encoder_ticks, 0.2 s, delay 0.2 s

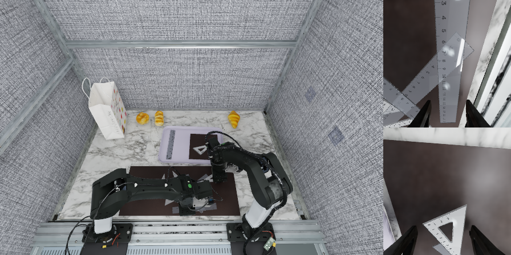R joints 25 97 56 -48 0 112, 253 -186 23, 0 0 -100, -100 -5 0, 69. L joints -74 111 75 -53 0 11, 96 -33 31, 1 -1 -100, -100 -8 -1, 43. Camera -126 -52 876, 64 0 -77, -1 -100 0
2334,3148,2684,1501,2045,3324,69,1203,3309,2896,1448,2043,2174,43

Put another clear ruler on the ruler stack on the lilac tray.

2334,3148,2684,1501,2045,3324,70,1206,3310,2878,1456,2046,2184,44
